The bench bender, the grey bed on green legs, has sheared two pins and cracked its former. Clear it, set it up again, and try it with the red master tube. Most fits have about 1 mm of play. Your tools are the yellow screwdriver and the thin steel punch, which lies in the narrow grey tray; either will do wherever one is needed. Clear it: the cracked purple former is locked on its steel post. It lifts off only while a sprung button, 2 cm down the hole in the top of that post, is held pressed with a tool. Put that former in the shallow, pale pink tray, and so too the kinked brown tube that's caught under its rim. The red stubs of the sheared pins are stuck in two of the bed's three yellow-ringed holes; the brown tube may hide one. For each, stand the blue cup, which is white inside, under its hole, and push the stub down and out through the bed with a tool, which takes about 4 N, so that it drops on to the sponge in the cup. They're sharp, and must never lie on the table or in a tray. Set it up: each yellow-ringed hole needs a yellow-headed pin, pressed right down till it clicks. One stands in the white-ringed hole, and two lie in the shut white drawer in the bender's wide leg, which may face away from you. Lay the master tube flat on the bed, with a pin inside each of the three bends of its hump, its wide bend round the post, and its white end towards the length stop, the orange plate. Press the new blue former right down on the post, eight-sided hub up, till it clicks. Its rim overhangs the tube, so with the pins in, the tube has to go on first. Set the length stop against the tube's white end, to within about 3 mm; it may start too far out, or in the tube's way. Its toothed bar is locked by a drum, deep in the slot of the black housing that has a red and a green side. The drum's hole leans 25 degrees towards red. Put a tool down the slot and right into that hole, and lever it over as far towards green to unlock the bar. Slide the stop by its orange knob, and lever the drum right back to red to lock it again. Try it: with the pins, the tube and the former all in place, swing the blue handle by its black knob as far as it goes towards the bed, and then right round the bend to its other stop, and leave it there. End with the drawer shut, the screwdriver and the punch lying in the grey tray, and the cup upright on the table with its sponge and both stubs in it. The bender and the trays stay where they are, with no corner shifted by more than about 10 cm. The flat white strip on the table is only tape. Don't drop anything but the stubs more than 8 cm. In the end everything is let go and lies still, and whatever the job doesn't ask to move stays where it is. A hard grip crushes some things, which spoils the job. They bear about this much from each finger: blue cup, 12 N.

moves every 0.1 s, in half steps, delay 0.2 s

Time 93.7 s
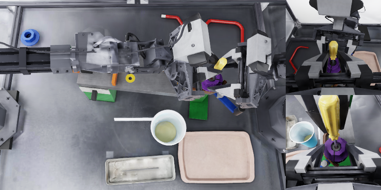C573 R539650305419558511514501599051 L543629308589544510509504401017

L503486503
L503486503
L504486501
L503488503
L502488501
L502492501
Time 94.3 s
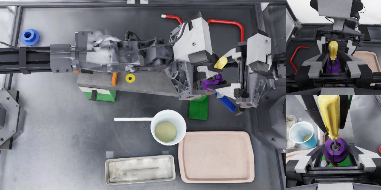C573 R539650305419558511515501599051 L543629308589544510510504401017

L502492501
L503496499
L500492500
L501496498
hold
L500494500
L501496498
hold
L500502500
L500506500
L500510500
L500512500
L498522499
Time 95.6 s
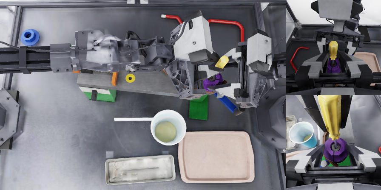C573 R539650305419557511515501599051 L543628308590543510510504401017

L498522499
L498528499
L498530499
L496526499
L496526501
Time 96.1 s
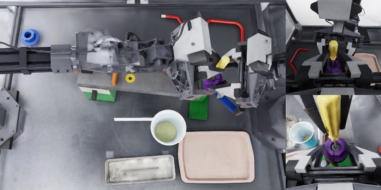C573 R539650305419557511515501599051 L544628308590541510509504401017

L496524499
L496524499
L496524501
L497520501
L497520501
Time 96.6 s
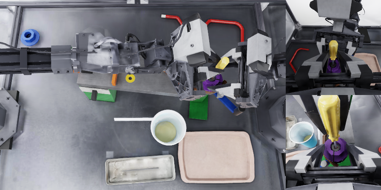C573 R539650305419557511515501599051 L544629308591541510509504401017

L498516499
L500514500
L499510502
L499512502
L499510502
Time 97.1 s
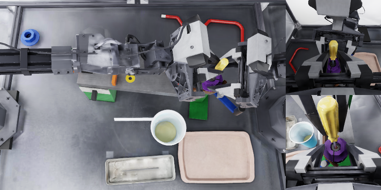C573 R539650305419557511515501599051 L544630308590542510509504401017

R500500500500500500495 L499510502
R500500500500500500495 L500510500
R500500500500500500492 L499510502
R500500500500500500492 L499510502
R500500500500500500492 L499510502
R499500497500500500492 L500512500
R500500500500500500495 L498510499
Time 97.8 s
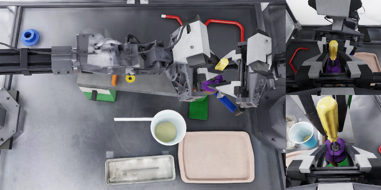C573 R539650305419557511515501599041 L544630308590542510509504401017

R500500500500498500495 L499512502
R500500500500500500506 L499510502
L499512502
L499512502
L499510502
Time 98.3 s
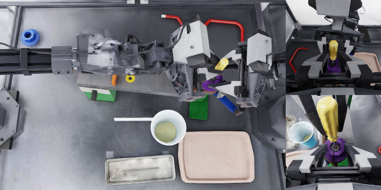C573 R539650306419557511515501599041 L544630308590542510509504401017

L499510502
L499512502
R501496498 L500514500
R498492499 L499512502
R500490500 L499512502
R498484499 L499512502
R489480503 L499508502
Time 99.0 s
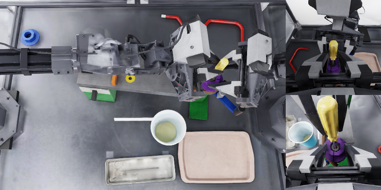C573 R539650306419558512515501599041 L544630308590542510509504401017

R500500500 L499512502
R500500500 L499510502
L499512502
L499510502
L499512502
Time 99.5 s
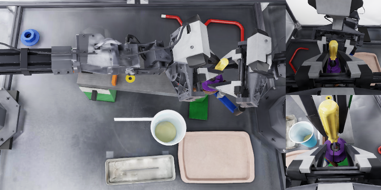C573 R539650305419558511514500599041 L544630308590542510509504401017

R500492500 L499510502
R499484502 L499512502
R500480500 L499512502
R498476499 L499512502
R498478499 L499512502
R497482501 L499512502
R497488501 L499512502
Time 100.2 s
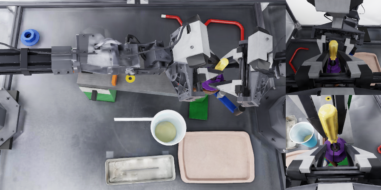C573 R539648305420559511515501599041 L544630308590542510509504401017

R497488501 L499510502
R497488501 L499512502
R497488501 L499512502
R497488501 L499510502
R497494501 L499512502
L499512502
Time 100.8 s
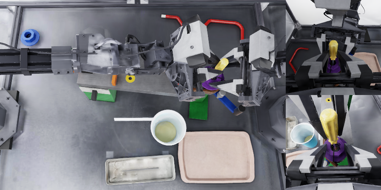C573 R539647305419558511515501599041 L544630308590542510509504401017

L499510502
L499514502
L499510502
R500492500501500498490 L499510502
R500486500 L499510502
R500488500 L498484499
R500494500 L499456502
L499432502
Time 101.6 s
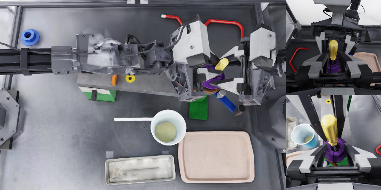C573 R539645306420559512515501599040 L543630308590542510509504401017

L501412503
L503400499
L503394499500500494490
L472414496500500494490
L444434491498500493490
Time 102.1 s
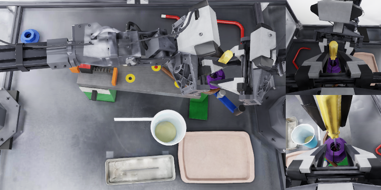C573 R539645306420559512514500599040 L543620308588546510510504401017

L440440490499500491490
R500484500 L430444491499500489490
R500470500 L422462489499500491490
R500460500 L413468490499500491490
R502474501 L438466491499500491490
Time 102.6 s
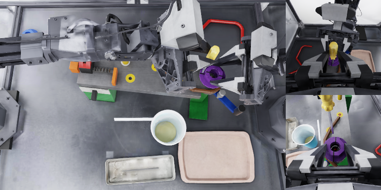C573 R539643306420559512515500599040 L534615307588547510510504401017

R492462493500504500490 L438470489499500491490
R481446486500506500490 L428480490499500491490
R474430477502504501490 L418482489497500491490
R481452486 L440478492497500491490
R483452488505504497490 L439480494499500491490
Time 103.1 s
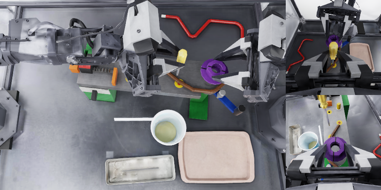C573 R537632304419557514518502598040 L518617306588547510510504401017

R479444487501508496490 L430488489498500493490
R474432477503506497490 L419492490498500493490
R482454484 L444486493498500493490
R483454486504506499490 L444490493
R480446483503512499490 L433496492
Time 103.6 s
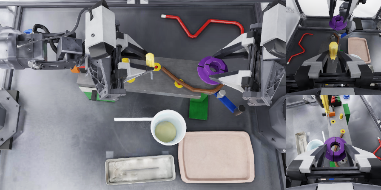C573 R532620300420558516522503597040 L503618305589545510510502401017

R475434473503512499490 L421498490
R481454480504506499490 L444494491
R484460472505512497490 L475490494
R482456463504522499490 L494490498
R482454449504520499490 L501486498
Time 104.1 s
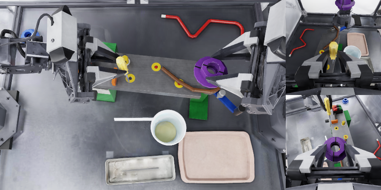C573 R528608295422559522530503595040 L490619303589545510511501401017

R495494448507520498490 L501486498
R507530456507524498490 L501486498
R515548457507524498490 L501486496
R521568465509518497490 L501490496
R524578476509514497490 L501492498
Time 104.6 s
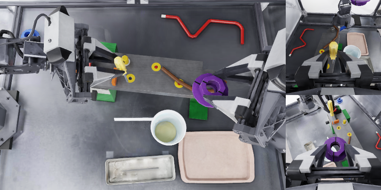C573 R526605284427559534546505589040 L489619303589544510510501401017

R524582482509514499490 L501492498
R517556493509508499490 L501494498
R519558493509506497490 L503496499
R523568494507508498490
R528582490507510498490
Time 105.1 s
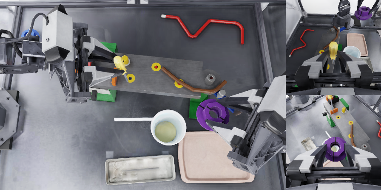C573 R530619277431560542555505584040 L489619303589544510510501401017

R520560496509506497490
R520558498511506497490
R523566499509506499490 L502496501
R529580494509506499490
R519556500509504499490
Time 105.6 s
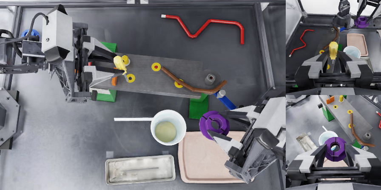C573 R534632274435560546560504580040 L489618303590543510510501401017

R519558500509504499490
R523568501508506500490
R529580494509504499490
R521556500509502499490
R520556504509502499490
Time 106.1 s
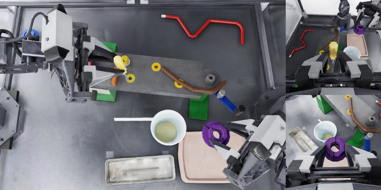C573 R539646271438560550565504576040 L489618303590543510510501401017

R524566503506504500490
R529580501509504499490
R522554505509502499490
R521554506509502499490
R525564508508504500490
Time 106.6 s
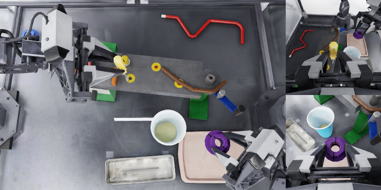C573 R543660268440561552567504574040 L489618303590543510510501401017

R530578503509502499490
R521552506509500499490
R518550510509500499490
R519554514508502500490
R521558513509502499490
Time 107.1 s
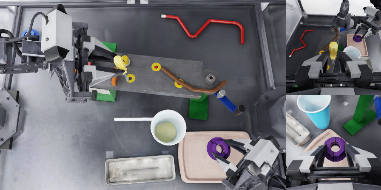C573 R547673265442561554570504571040 L489618303590543510510501401017

R515540513509500499490
R510532516509498499490
R507528519508498500490
R507528519508498500490
R506522521508498500490
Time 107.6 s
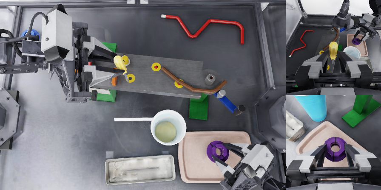C573 R549683264443561555571504570040 L489618303590543510510501401017

R507518519508498500490
R506514521509498499490
R507512519506498500490
R506514521506498500490
R506512523508498500490
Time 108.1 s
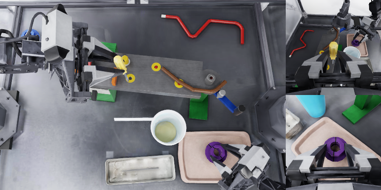C573 R549688264443560555571503570040 L489618303590543510510501401017

R506506523509498499490
R506502523509498499490
R507502525507500498490
R506502521506500500490
R506502523506500500490
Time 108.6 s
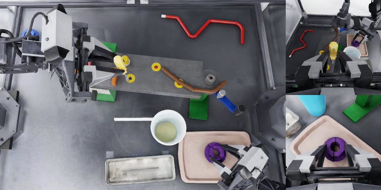C573 R549690264442560555571503571040 L489618303590543510510501401017

R506502523507500498490
R506502523507500498490
R506502523507500498490
R506502523507500498490
R506502523
R506500523
R506502523507500498515
R506502523505500497515
R506500523506500500511
R504498520
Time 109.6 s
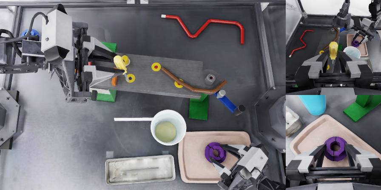C573 R549690264442560555570503571048 L489618303590543510510501401017

R502496513
R501498509
R501498503
R512456489498502499500
R527418475497500497500
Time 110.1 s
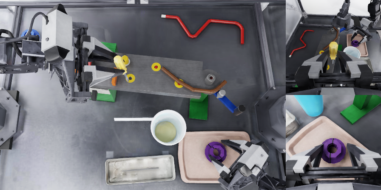C573 R550690266442559556570501571054 L489618303590543510510501401017

R514388488492496493500
R495380503486494490500
R476378522483494486500
R467380532481496486500
R462382536480494483500
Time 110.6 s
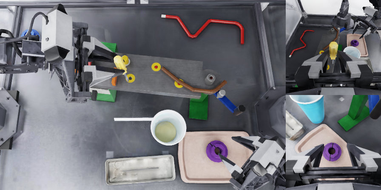C573 R552672267444564553568498573054 L489618303590543510510501401017

R459382540480494483500
R453386544477492480500
R449388549475492480500
R447410551475492480500
R445428550474492482500
